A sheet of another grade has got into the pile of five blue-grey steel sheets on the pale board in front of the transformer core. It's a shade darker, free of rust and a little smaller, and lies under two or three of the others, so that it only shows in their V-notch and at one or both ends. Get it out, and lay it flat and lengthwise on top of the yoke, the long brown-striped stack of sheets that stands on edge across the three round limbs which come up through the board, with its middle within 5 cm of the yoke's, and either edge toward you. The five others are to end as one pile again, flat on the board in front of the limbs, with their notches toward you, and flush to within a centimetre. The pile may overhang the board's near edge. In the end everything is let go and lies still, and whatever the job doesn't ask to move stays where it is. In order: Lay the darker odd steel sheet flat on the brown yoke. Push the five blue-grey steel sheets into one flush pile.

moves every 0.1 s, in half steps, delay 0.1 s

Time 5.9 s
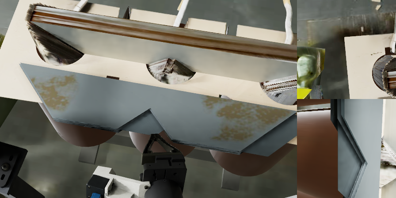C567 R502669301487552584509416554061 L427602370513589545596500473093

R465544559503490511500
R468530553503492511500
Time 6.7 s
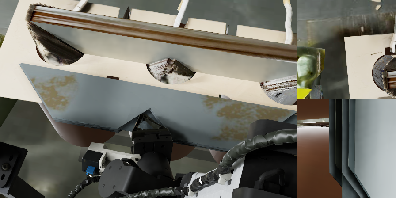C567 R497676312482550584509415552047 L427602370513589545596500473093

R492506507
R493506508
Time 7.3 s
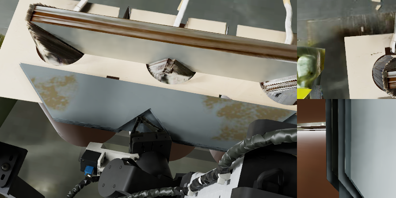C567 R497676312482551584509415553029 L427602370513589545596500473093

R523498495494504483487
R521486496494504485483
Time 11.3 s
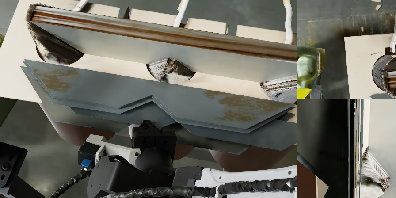C567 R499663306489553584509416554002 L427602370513589545596500473093

R501480428500504496499
R502478430501506494499
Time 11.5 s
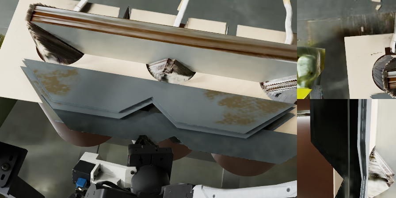C567 R497663299488555583508417556002 L427602370513589545596500473093

R507442454506508497499
R512406475510508499499
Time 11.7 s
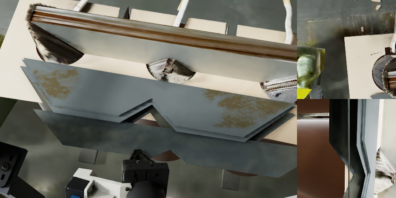C567 R495660293487556582508418557002 L427602370513589545596500473093

R500368530528510507499
R481338572542508519498
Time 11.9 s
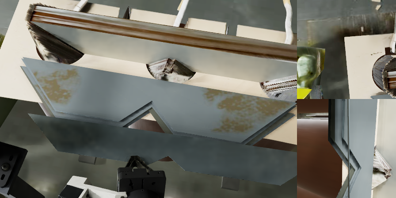C567 R494650294487552584510416553002 L427602370513589545596500473093

R490370593550508509498
R507408602551510499498
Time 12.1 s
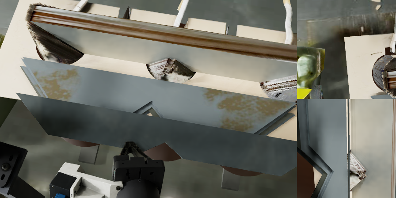C567 R493643299487545588514413546002 L427602370513589545596500473093

R512448589544508490498
R512470577539506487499
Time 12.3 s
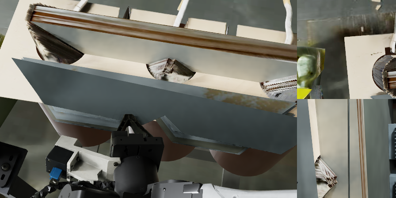C567 R495640307490536593512408537002 L427602370513589545596500473093

R498474570533502493498
R487476568530498500498
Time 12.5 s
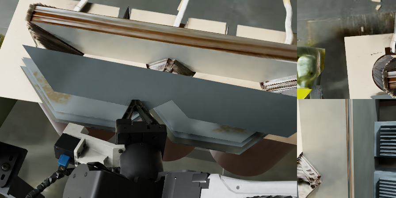C567 R496639312492530595508405530002 L427602370513589545596500473093

R475486566526488503498
R465490563522480505499
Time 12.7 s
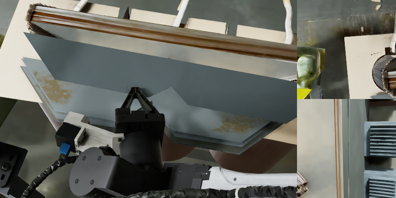C567 R496640317493525597505403525002 L427602370513589545596500473093

R462486564523478508499
R464480565526478510499
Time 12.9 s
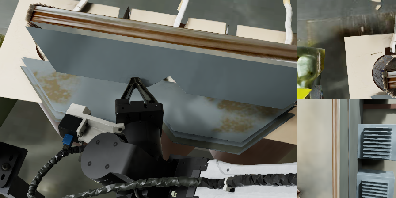C567 R495642322490522597502403523002 L427602370513589545596500473093

R476480572531484510499
R485484576535486510499
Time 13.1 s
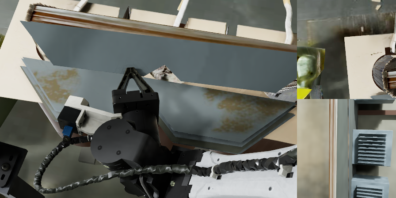C567 R494644328487518598500402518002 L427602370513589545596500473093

R491488578534490512499
R492488576535490515499
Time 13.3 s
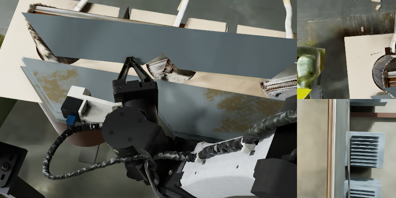C567 R494648335487514598498401513002 L427602370513589545596500473093

R491488554530490516499
R489494537525490516499
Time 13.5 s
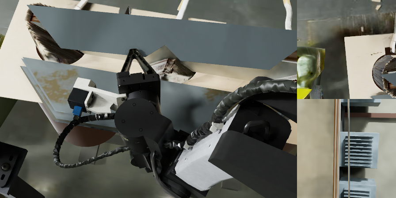C567 R495650340487509599500400509002 L427602370513589545596500473093

R486492517520490513499
R486490508516490513499
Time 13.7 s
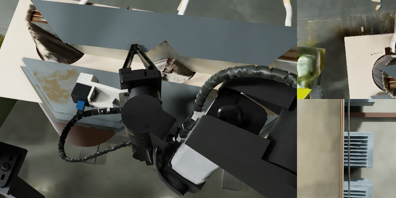C567 R495653342487506599501400506002 L427602370513589545596500473093

R499494502509498505499
R513504501501506498498
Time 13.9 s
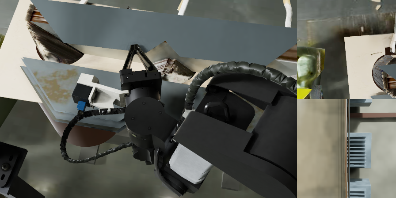C567 R495653342486504599501400504002 L427602370513589545596500473093

R513504501500506500498
R511504501
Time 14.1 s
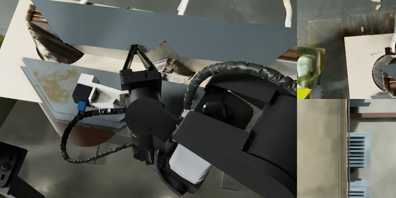C567 R495653342487504599501400504002 L427602370513589545596500473093

R509502500
R509504500
R509502500
R509502500
R509502500
R509504500
R509504500
R509502500
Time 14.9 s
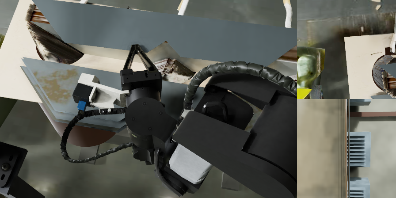C567 R496653342487504599501400504002 L427602370513589545596500473093

R507502499
R507502499
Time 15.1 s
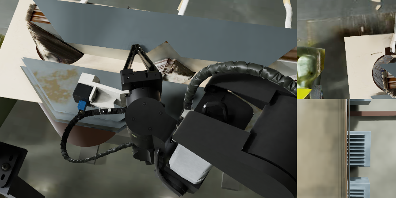C567 R496653342488504599501400504002 L427602370513589545596500473093

R507504499
R507504499
R507502499
R507502499
R507504499
R507502499
R507502499
R507502499
R507504499
R507504499
R505502498
R504502500
R505504498
R504502500500502500514
R504502500500502500511
R504502500500502500508
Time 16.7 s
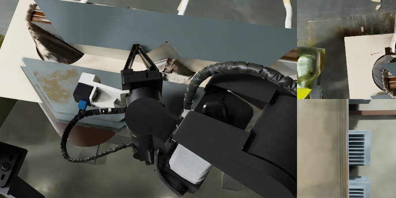C567 R497653342489504599501400505013 L427602370513589545596500473093

hold
hold
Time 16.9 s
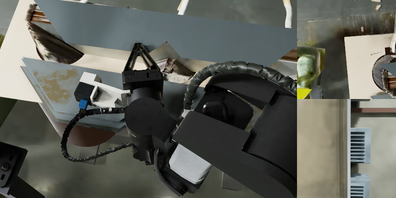C567 R497653342490505599500400505013 L427602370513589545596500473093

hold
R497500498502496501511
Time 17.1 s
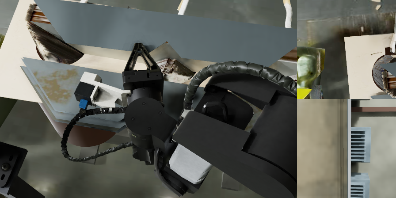C567 R497653342490505599500400505013 L427602370513589545596500473093

R497500498502496501511
R497500498502496501506
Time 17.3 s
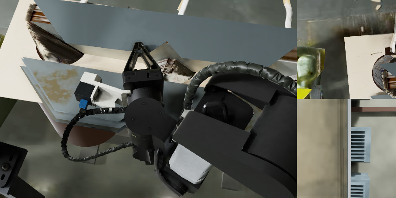C567 R497653342490505599500400505023 L427602370513589545596500473093

hold
hold
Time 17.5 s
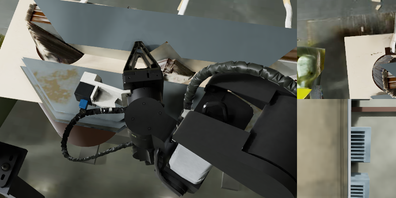C567 R497653342490505599500400505023 L427602370513589545596500473093

hold
R513488484503506506500
